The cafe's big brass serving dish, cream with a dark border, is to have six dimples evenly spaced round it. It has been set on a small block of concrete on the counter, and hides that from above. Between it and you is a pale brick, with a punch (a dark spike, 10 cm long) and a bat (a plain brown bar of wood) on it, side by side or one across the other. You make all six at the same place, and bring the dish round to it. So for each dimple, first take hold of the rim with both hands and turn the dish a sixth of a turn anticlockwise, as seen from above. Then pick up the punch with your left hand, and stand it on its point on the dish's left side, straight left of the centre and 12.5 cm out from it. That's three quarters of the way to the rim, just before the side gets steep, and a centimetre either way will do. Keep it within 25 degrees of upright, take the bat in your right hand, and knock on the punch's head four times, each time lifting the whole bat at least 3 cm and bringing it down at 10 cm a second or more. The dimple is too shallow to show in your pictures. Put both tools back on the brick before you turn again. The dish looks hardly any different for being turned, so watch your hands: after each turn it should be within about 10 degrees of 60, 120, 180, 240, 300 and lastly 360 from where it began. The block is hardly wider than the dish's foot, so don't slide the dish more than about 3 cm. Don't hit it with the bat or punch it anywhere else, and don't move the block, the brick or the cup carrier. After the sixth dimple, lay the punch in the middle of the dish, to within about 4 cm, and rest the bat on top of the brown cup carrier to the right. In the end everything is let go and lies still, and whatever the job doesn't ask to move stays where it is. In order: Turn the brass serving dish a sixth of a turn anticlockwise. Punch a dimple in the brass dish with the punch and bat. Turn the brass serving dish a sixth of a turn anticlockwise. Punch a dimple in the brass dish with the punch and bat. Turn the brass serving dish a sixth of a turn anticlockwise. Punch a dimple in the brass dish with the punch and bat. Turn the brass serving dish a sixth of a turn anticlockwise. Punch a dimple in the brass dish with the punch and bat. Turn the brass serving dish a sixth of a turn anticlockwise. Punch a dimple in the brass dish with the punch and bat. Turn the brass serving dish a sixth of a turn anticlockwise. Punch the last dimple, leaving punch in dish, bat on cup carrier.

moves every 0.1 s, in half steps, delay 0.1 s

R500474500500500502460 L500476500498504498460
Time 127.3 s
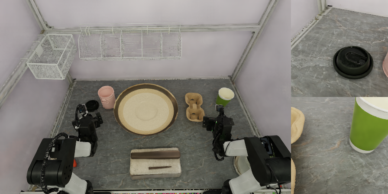C551 R596696376524538590597485480092 L420689376463529588592500539092

R500446500499500504460 L500452500497506496460
R500418502499502515465 L500430502491518487464
R498398509500502522486 L502420508488526482485
R493408504496504529492 L507434507479536476492
R491432494486502533500 L521460502468544474500
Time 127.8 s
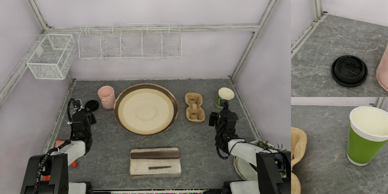C551 R596683377523537590597490479039 L419678377470532590594496533038

R476448480483502536500 L539478502462548471500
R462452473483502538500 L552480504464550471500
R446462464485504538500 L563480508465550470500
R431470461487504537500 L564486512467550470500
R426484458489506537500 L566498513465550470500
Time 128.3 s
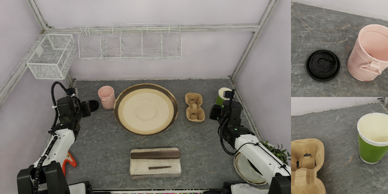C551 R588671373514547587597510479039 L424669381502551586598481509038

R432490456491510536500 L566504513468548472500
R434490458493512536500 L568504513470548471500
R437484460495514536500 L566500513472548471500
R437478462497514535500 L564498514474548471500
R440476463497516535500 L564496512474548471500
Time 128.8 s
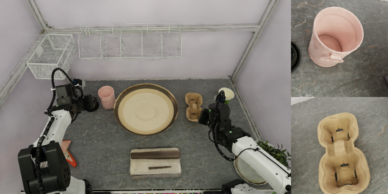C551 R572673365504556583594526478039 L435670387533563570593464489038

R440476463497516535500 L565496509473546469500
R440476465499516535500 L567494507473546469500
R440478465499516535500 L568494505473548469500
R440480465497518535500 L570494502473548467500
R440478465497518535500 L573494500473548465500
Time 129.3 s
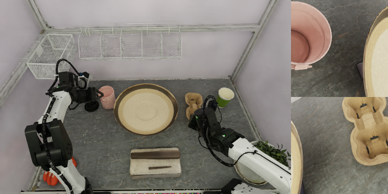C551 R558672358496559580587541474039 L442670393555565551583449476038

R438480467497518535500 L576494495471550465500
R445486470496518533500 L560492484478536472500
R454488475496516529500 L544490473484524479500
R464486481497516525500 L529488464489514484500
R480484492499514516500 L520484476493510487500
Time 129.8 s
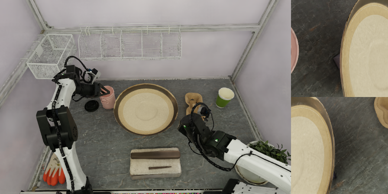C551 R544672350487561578576557468039 L450671396572562530569435468038

R482484493501512514500 L517484484498508490500
R485484495502510512500 L516484489498506490500
R482484493502508510500 L513490491498506492500
R483484495502508510500 L509492494499504494500
R485482497502508508500 L506498499
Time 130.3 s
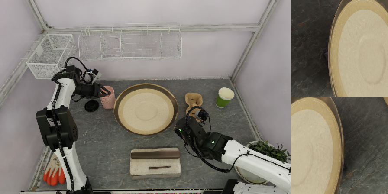C551 R539672348485561578571562465039 L452669394575560528566433466038

R487484496502508508500 L504504499
R487484496502508508500 L500506500
R489484496501506506500 L500504500
R494484499503506504500 L498504500
R498484502504506501500
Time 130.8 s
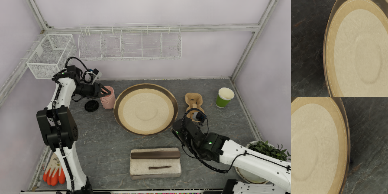C551 R537672346483561577568564464039 L452669394576559527565432466038

R503484504504506501500
R503484504504504499500
R503484504
R503484504
R503486504
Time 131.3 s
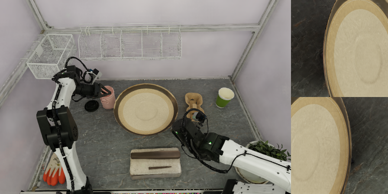C551 R536671347483561578567565464039 L452669394576559527565432466038

R502492502
hold
hold
hold
hold
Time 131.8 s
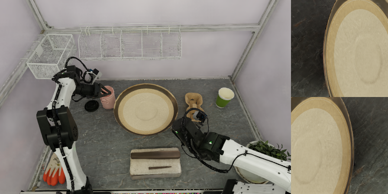C551 R537670347485560579567565464039 L452669394576559527565432466038

hold
R500516518 L512520510
R501534536 L526538519
R500550553 L538552527498496502500
R499560557 L544556534
R491562557500490502500 L542552538503494504500
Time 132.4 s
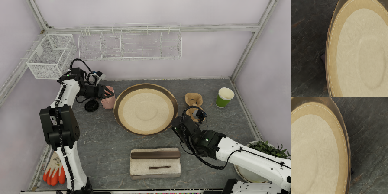C551 R539675353489561578566563460039 L458676395577559525564430467038

R485554558501488506500 L537550544505494503500
R481548557503488505500 L537544542505492505500
R478542555504488507500 L536540540505494505500
R478532543505488505500 L531528533505494505500
R483524536505490505500 L524520528505494503500
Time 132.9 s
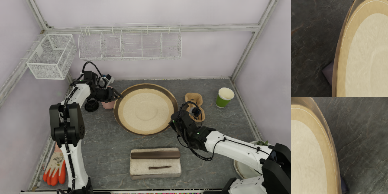C551 R538685363488562577567563460039 L466685400577559525564431467038

R486512521505490505500 L510512520505494503500
R490508512503492505500 L501506516503494504500
R493504505503492504500 L498502513503496505500
R495506503503492504500 L498502511503496505500
R496506503500494502462 L498500509503496504461
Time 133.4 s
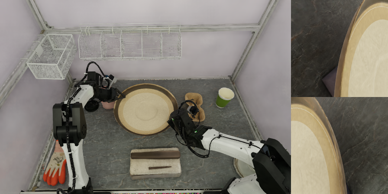C551 R536686366485561578567565462039 L468687402576559527565431468038

R498508502500494502462 L498500509503498504461
R498510500500496502484 L499500506501498504483
R499510496499494496500 L499500504
R499510496499494494500 L497500505
R499510494499494494500 L497500505
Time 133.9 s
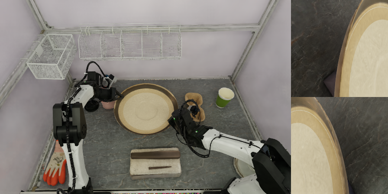C551 R536686367483559579564567463003 L468687402576558528565432466002

R499486496499494494498 L499476504
R499462496499494494498 L499452504
R504456507499484494498 L493448493498486502498
R508452519500474492498 L486444480500476502498
R511458536503460493498 L478446462502462502498
R510462549505446493498 L471442449505450503498
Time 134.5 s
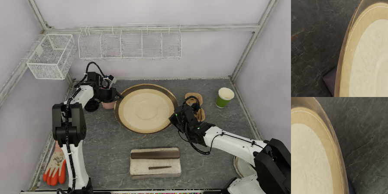C551 R538684369479562576565567464003 L468687400574560529567431472002

R504464560509438494498 L470442443509444504498
R497466568511436494499 L471444449511442504498
R492468573515436493499 L476446454515440505498
R487466576517436495499 L481448457517440505498
R480464575518436496498 L485450458517440505498
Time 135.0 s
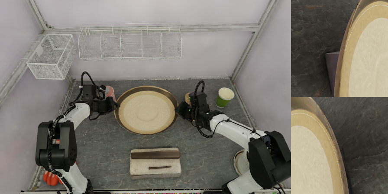C551 R541685381452564560573567486003 L464685383558564551573432502002

R476464574518436498498 L487452458518440507498
R472462573518436498498 L492454459518440507498
R467460570518436500498 L495456456518440507498
R460458567518436500498 L498458458518438509498
R457458560519438502498 L500460459516440509498
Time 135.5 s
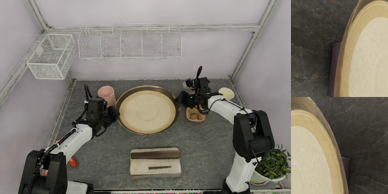C551 R538686396433563539572569512003 L466684370535565568569434528002

R467456539518454500498 L495462476516456509498
R469458527516460501498 L492464481516462507498
R469458520515462501498 L494466481514466507498
R471456516515468501498 L490464490514472507498
R476466503515476503498 L483474497514480509498
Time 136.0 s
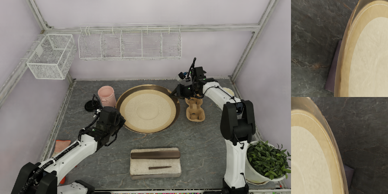C551 R535686404426562525567569527003 L469683364519564574563434541002

R484476491513486502498 L482484504512490508498
R484480493515488503498 L479488508514490509498
R482484493515488503498 L478490511514492509498
R482490493513488504498 L476494511512492510498
R482494493513488502498 L478500511512492510498
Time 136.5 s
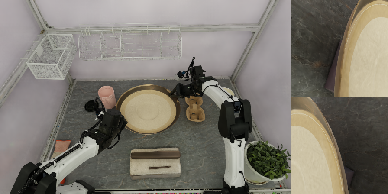C551 R534686405424561523565569531003 L470684363517563576562434542002

R482500491512490500498 L480504510510494508498
R482506491510490500498 L480506510508494509498
R484506491508492498529 L479504508506494509528
R484506491508492498529 L479502508506492509528
R484504491504494499520 L479498508505494507520
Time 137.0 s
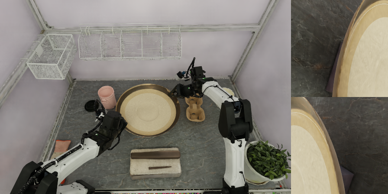C551 R534687405423560524564568536030 L469687363515563576563434542028

R488500490 L484488509507494505500
R490496492 L486484511509496504500
R490496490 L486484511509496504500
R492496489 L488486511507496503500
R494498491 L493488505506498501500
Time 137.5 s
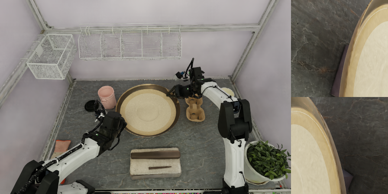C551 R533687405423560524564567537030 L468687364512562578563435542029

R496498493 L496492503
R499496494 L500492500
R499494496 L500494500
R501494496 L500494500
R499494496
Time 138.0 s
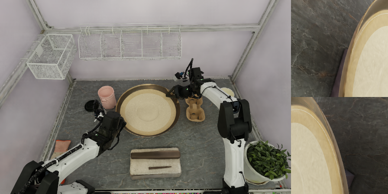C551 R532688405423560523564567537030 L467686364512561579563434541029

R499494496
R500494498
R500494498
R500492498
R500492500
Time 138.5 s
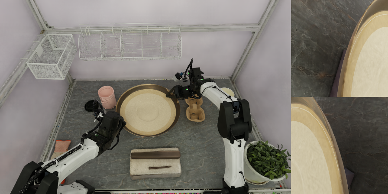C551 R532688404423560523564568537030 L467686364512560579563434541029

R500492500
R500492500
R498492500
R500494500
R500494500
R500494500
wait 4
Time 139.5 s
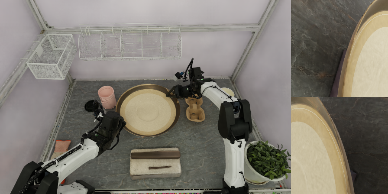C551 R532687404423560523563568537030 L467686364512560579563434541029

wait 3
R522488496 L498484478
R541472490502498500500 L494468458498500500500
R558460476510492498500 L502462436488500500500
R569454468520484496500 L509472425474500501500
R571462455527478495527 L525488424464500503517
R562476445529472492527 L530492425460498504517
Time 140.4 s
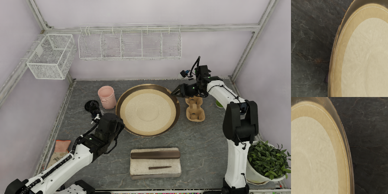C551 R541679401422558524562565544042 L470677355516563576562434541036

R555490436529468492515 L533500422460496504509
R552494433529468492500 L531504422458494506500
R549496429529468494500 L534510424458494506500
R546494425529468494500 L534514426459492508500
R533496422531468494500 L534516426459492508500
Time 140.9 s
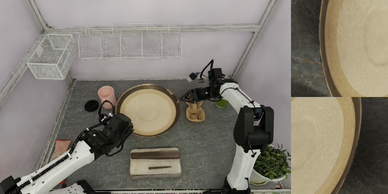C551 R552676389421557522556553564057 L481675342521577560563442552045

R524500418531468494500 L534514426459492508500
R509504413529468494500 L534514428461494508500
R502506416530468496500 L536516425460494506500
R490510418530468496500 L538522423458496506500
R482514422530470496500 L540522423458496506500
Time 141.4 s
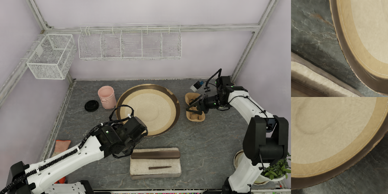C551 R554675372419556519545537581057 L491676330521588544563454562045

R477516425530470496500 L542524422458498506500
R470514431532470496500 L541524420458498506500
R466514431534470495500 L541526420458498506500
R466514433532472496500 L541526420459498508500
R468516433532472496500 L541526420459498508500
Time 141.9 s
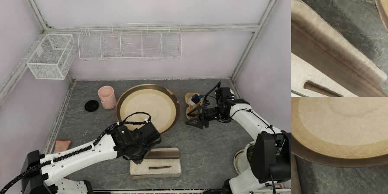C551 R550677358418556515532522592057 L501679319522594526564466569045

R469516437532472496500 L541524420461498508500
R469520437531472494500 L523518440469498508500
R469520437531474494500 L506512460479496508500
R480518461521482494500 L493508477485496509500
R485518466519484494500 L490506482490498510500
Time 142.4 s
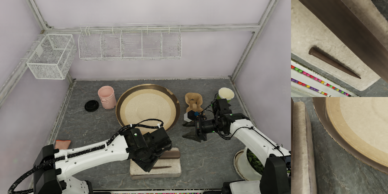C551 R543678343417554512516503599057 L508681310524596511564476573045

R487520474517486493500 L489506484492498512500
R485526464516486491500 L489506484492498512500
R491522477513492491500 L489508486494500509500
R495520487511494492500 L490508490495500507500
R496522491508496490500 L493506493497500505500
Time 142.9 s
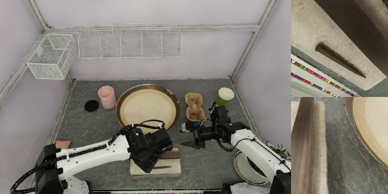C551 R540678335416553511506490599057 L507682308521597508564480574045

R495524487508494490500 L497504496
R495522487506494491500
R498522492506496491500
R496522493506496491500
R498524490506496491500
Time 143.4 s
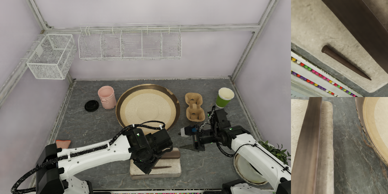C551 R538679331416553509502485599057 L507682308519598507564482575045

R499522494504498491500
R500520500502500491500
R503520505500500492500
R504520507498502492500
R504520507498502492500
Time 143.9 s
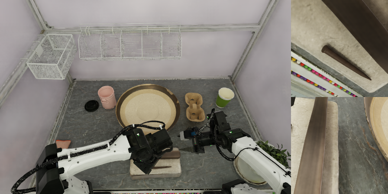C551 R537679330416553509499482598057 L507682308519598507564482575045

R504520507498502492500
R503518505497502495500
R503514504
R500510502
hold
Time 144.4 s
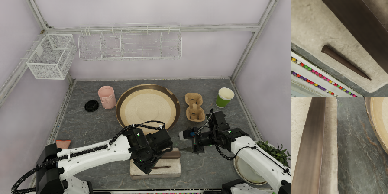C551 R538681330418556510500483599057 L507682308519598507564482575045

hold
hold
hold
R479510488495500497500 L500498482500508500505
R457520478488500492500 L500500459500516500505
R441528471484504489500 L499500464500514500500
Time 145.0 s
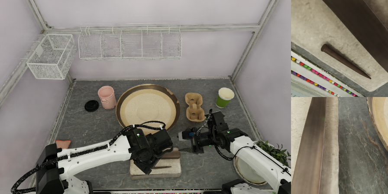C551 R535683328418557506496484599057 L508682306520598507566482573049

R438528478482510489500 L494500479500508500500
R444532485481514487500 L487500495
R445536491481518487500 L485502497
R461544500484518489500 L485502499
R477552507486518491500 L485502499
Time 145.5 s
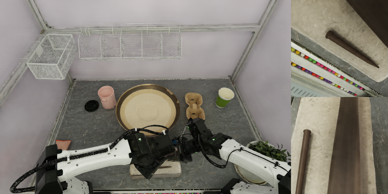C551 R524690320424565499494495600057 L509682303520598506569481570049

R493546514489516494500 L487502498
R495536513493512495500 L492502500
R495512513498508500500 L494502499
R494502511500506502500 L496502499
R498502509 L496502501
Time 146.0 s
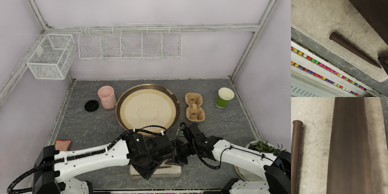C551 R522698321427568499499501600057 L507682302520598506569481570049

R497502507
R497502507
R499502506
R499502504
R500502502
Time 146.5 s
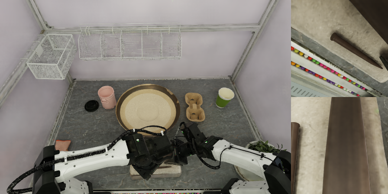C551 R522698321426568499500501600057 L507682302520598506569482570049

R500504502
hold
R500504502500502498460
R502504500500500498460
R503502495498500498461
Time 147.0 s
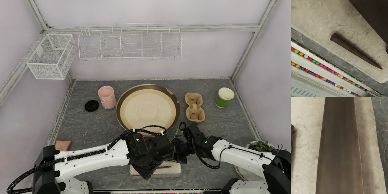C551 R522698322426568500502501600031 L507682303520598506569482570049

R503502495498500498470
R503502495498500498470
R503502495498500498470
R505474495
R507448496
R524428495
R538408496
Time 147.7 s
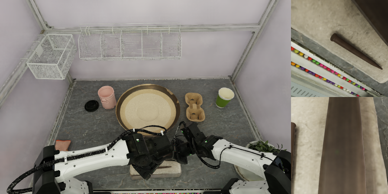C551 R523697321429570499502504600031 L507682303520598506569482570049

R549402500505496507490
R559404498506494509490
R561412488504494509490
R559414480502496510490
R550410486502506512490 L506510511499498504500
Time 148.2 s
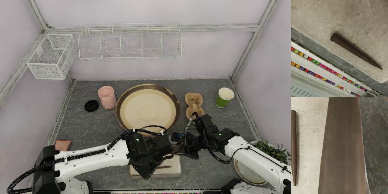C551 R536686324431572505510503599031 L507682303520598506569482570049

R544404493503516514490 L511520522497494507500
R511408516503524514490 L517528533498490509500
R485414536503530514490 L524534536496488509500
R462424555504536511490 L524522526499492504500
R453430569506542511490 L522510516
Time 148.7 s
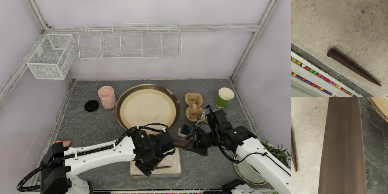C551 R540677327433572515527504596031 L507687307514599504566487574049

R449428584510548510490 L518500509
R449420594515552511490 L518498507
R452414595517552513490 L516498507
R456414588519548515490 L511502504
R463416579519540515490 L507504503
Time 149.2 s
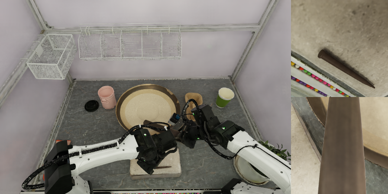C551 R532674338442576531551505586031 L509687308515599505566486574049

R473424560519528515490 L502502502
R476424554519524515490
R477424547521520514490
R473422546522516516490
R473422546522514516490
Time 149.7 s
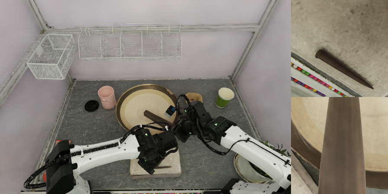C551 R530673344449577538563503578031 L510687308515599505565486575049

R474422544522514516490
R474420542522512516490
R473420540522512516490
R473420540522510516490
R478424535522508516490
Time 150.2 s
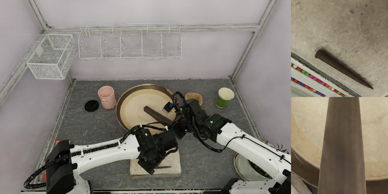C551 R528672348453577543569502572031 L510687308515599505565486575049

R481426528522504516490
R483428526522502516490
R480428524522500516490
R480428522522500516490
R480428522520500518490
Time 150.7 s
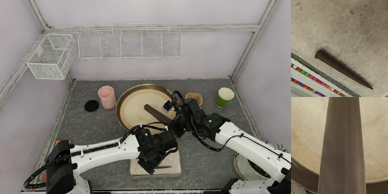C551 R528671348454577545571501571031 L510687308515599505565486575049

R482434520520500516490
R489450515515500513490
R497468505510498508490
R500482500
R502492498
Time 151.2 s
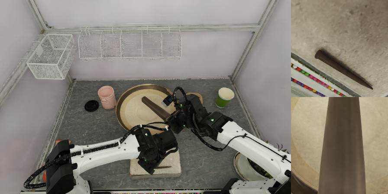C551 R525663351449569551571500571031 L510687308515599505565486575049

hold
hold
hold
L502506502498500502500
L504512501497500505500
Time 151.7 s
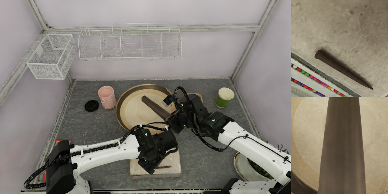C551 R525663351448568551571500571031 L510687308515599505565486575049

L507516503497500507500
L504516501497500507500
L504516501497500507500
L502516502497500507500
L502518502497500507500
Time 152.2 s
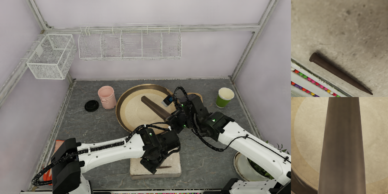C551 R525662351448568551570500571031 L512690309512599504566489575049

L500518502497500507500
L500518500497500507500
L500518500497500507500
L500518502495500507500
L500516500497500507500
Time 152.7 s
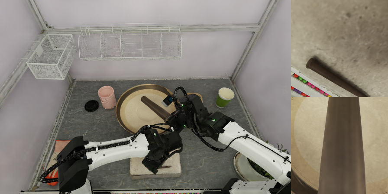C551 R525662351448568551570500572031 L512693309508600502566493575049

L498518500497500507500
L496518499496500509500
L496522499496500509500
L494520499496500509500
L491520498496500509500
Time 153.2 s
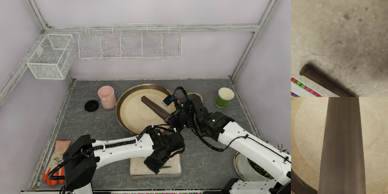C551 R525662351448568551570500572031 L513696310504600501566496575049

L491520498496500509500
L491522498496500509500
L491520498496500509500
L491518498497500507500
L494520499
